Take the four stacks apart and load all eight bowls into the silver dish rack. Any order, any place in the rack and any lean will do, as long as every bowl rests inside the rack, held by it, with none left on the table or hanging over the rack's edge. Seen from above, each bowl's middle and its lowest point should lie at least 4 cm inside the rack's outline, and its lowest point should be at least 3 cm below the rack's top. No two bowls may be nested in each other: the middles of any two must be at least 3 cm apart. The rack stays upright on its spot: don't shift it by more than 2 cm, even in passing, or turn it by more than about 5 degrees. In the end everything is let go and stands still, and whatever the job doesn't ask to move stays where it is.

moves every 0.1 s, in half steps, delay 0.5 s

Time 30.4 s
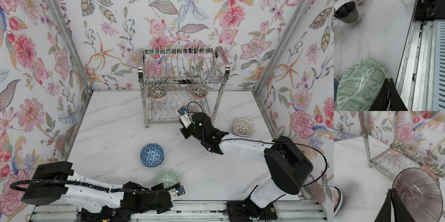C549 R516677394451541577577478560005 L512704310561570536531521407007

R487536638481510494497
R508530619475514488497
R522528597471518487497
R523526567477514490497
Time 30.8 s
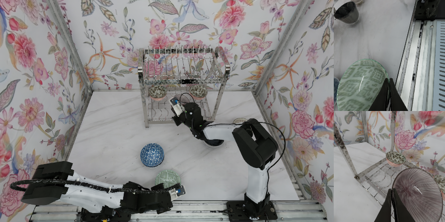C549 R507681417448532579577477560005 L512704310561570536531521407007

R516522553486510495497
R511534532490508499497
R509540519494506500497
R510528512496504502497
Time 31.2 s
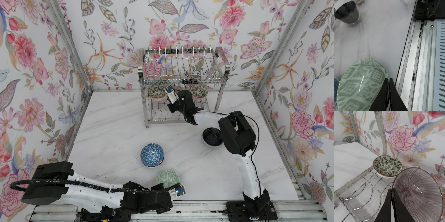C549 R504684439453538580579478557005 L512704310561570536531521407007

R512510511
R510496509500504506497
R512494511500504506497
R512494511500504506497
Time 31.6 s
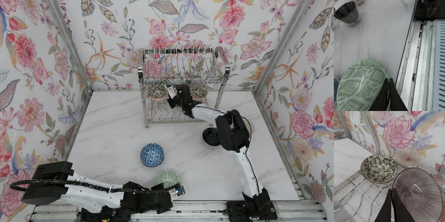C549 R505688444456542579580478556005 L512704310561570536531521407007

R510494509502504504497
R509494511
R505496507
R502498504
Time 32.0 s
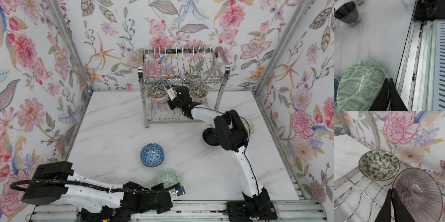C549 R505690444456543579580478556005 L512704310561570536531521407007

hold
hold
hold
R497500500500500500529
R500500500500500500529
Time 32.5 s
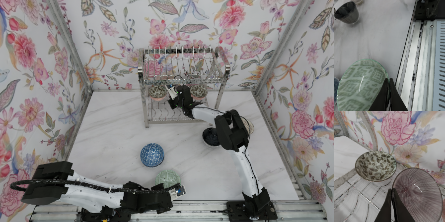C549 R506689446457542580581479555005 L512704310561570536531521407007

R499500499499500499520
R501510496494500497500
R503514494493500496500
R503518494493500496500
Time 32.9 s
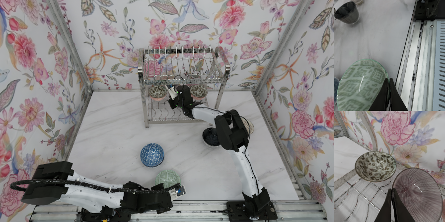C549 R506689446457541580581479554012 L512704310561570536531521407007

R508496486494500497500 L497498500501500501494
R512470478499500499500 L494496500502500504494
R518452465506500503500 L503462506504502501494
R528434452514500508500 L513428512508502497494
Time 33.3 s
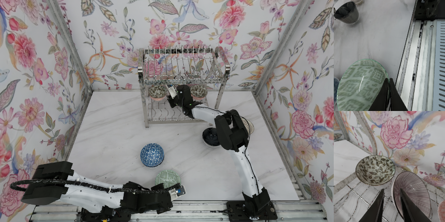C549 R505686447456539581582479554032 L512704310561570536531521407007

R537434439522500512500 L531400528512506492494
R541438435527500514500 L557372547518508484494
R557466409519504509500 L583344584526506472494
R573488385512506505500 L596330611531506463494
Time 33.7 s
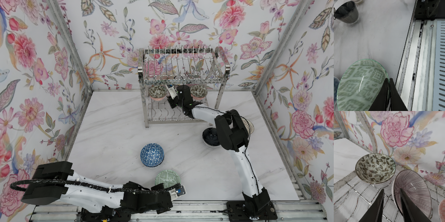C549 R507688445457542580581479554032 L511704310560572536530521407007

R588508361496510496500 L586344631531500463494
R592516351485510489500 L574356639531496463494
R593512349480512487500 L555374641528490463494
R593518343474512484500 L543380645525486464494
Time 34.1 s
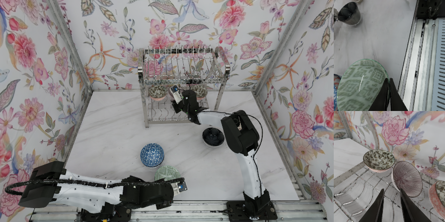C549 R514687433457538582582479553032 L513695315557573537528525407007

R594532336465512482500 L530388645522480461494
R596544330461512478500 L521394642522476461494
R601548329458514478500 L513400637521474460494
R605552324458514475500 L507404637522472461494
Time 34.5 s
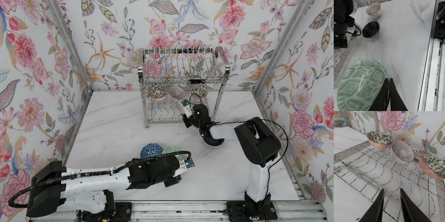C549 R530691410464547581583478550032 L519684336557569545535529411007

R593544341462512479500 L497408642522468461494
R583540356467510480500 L490410646522464461494
R555524402477506490500 L492418623523470467494
R533514435487502496500 L494424598524476474494
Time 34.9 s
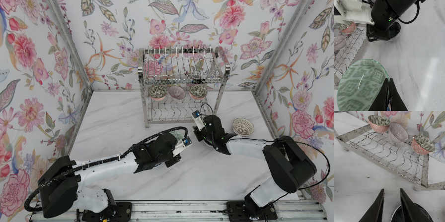C549 R544691387472559576584478549032 L516683355552568552549527417007

R518520460490500496500 L510418566527488476494
R512528470491500495500 L520410552530494476494
R509534476490500493500 L527404547532496475494
R511532480490500493500 L529404546532496475494
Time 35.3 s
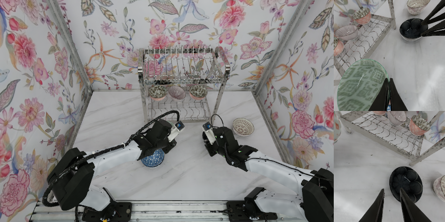C549 R554689367477566571585478547032 L508685372543568559565522427007

R509530481491500495500 L529404546532496475494
R509528481491500495500 L527406544530496476494
R509524484493500496500 L527412541529498478494
R505514488 L521426533526498481494
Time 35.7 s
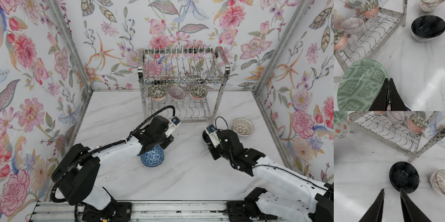C549 R555688365477567571586479547032 L506686375541569560567521429007

R501504496 L514446524519498485494
L508460515515498489494
L505470510511498494494
L502476507508498494494
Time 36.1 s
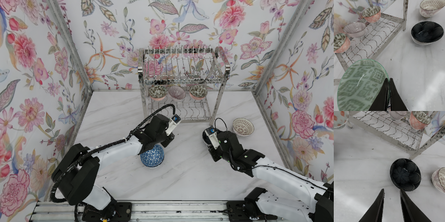C549 R556691363478569569585479548032 L508681378543565563569522431007

L500488503
L499496501
hold
L499506499
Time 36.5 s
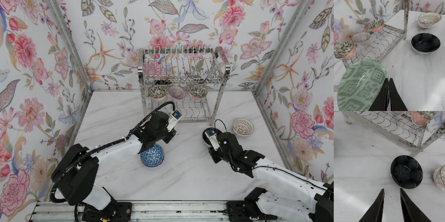C549 R557692362479570568585479548032 L510676380546558567570522432007

L499508499
L499508499
L499508499
L499506499
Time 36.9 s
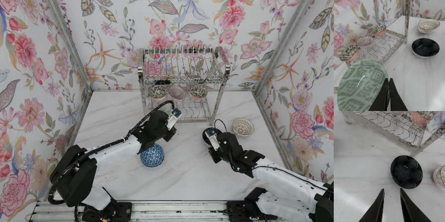C549 R557692362479570568585479548032 L510674381547555569571523433007

L499506499
L499506499
L500506497
R478494539510498507500 L494510530499492501494
R456488577519496515500 L488512563500484503494
R453512598516496512500 L480522607499474504494
R456526604513496509500 L477526631496468504494
R468526582509498505500 L473532636494464503494
R474518563507498504500 L468536626494464503494
R483504539506498503500 L466542613494466500494
R491498524503498503500 L466548605496468499494
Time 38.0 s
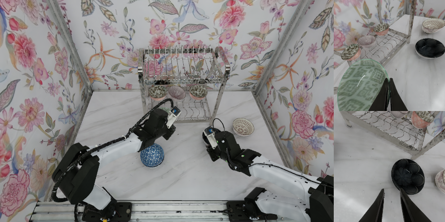C549 R554696368478570568585480548032 L508676388542557571575523438007

R495492517 L478556575496478499494
R496492516 L491560551499488499494
R495492514 L502552524499496499494
R495492514 L509542511500500500494
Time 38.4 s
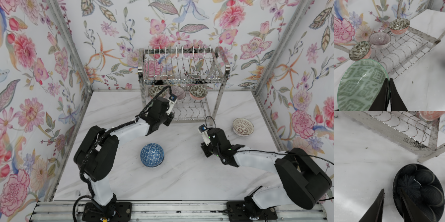C549 R551704376480571568585479548032 L504680410528558577585523452007

R495492514 L507526507
R495492514 L506520503
R493492513 L504522501
R495494509 L501524499
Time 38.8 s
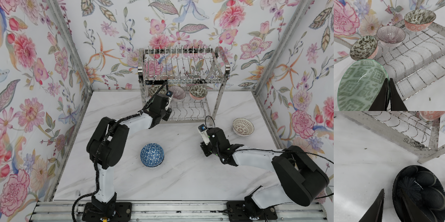C549 R551704376480571568586479547032 L500689419520560577589521460007

R496498504 L503526497
L503528497
L501526496
L501520496
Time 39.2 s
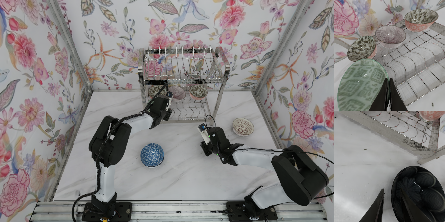C549 R551704377479570568585479548032 L501689420521558578589521460007

L500510494
L500504497
L499504499
hold
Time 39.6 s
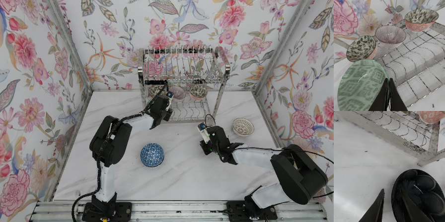C549 R550704378478570568585480548032 L501691421521559578589521460007

hold
R500500500500500500468 L499502499499500501526
R500500500500500500468 L499502499500500500526
R500500500500500500487 L500502497497500500520
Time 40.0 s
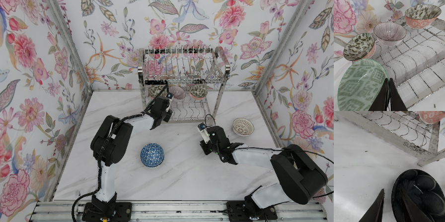C549 R550704378478570568585480548032 L501692420521560578589521460007

R501502499500500500494 L500508494
R501500499500500500494 L500510492493502502500
R500500497500500500494 L498510493494502503500
R501502499 L493500478490502505500
L486488462487500505500
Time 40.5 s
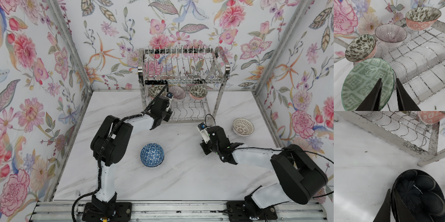C549 R550703378478570568585480548007 L501691421520558579590522461031

R501498496499500499494 L482468443493500502500
R503496494497500497494 L480444427501500499500
R496460502501498499494 L479444393507500495500
R490424507506496500494 L479458366507502495500
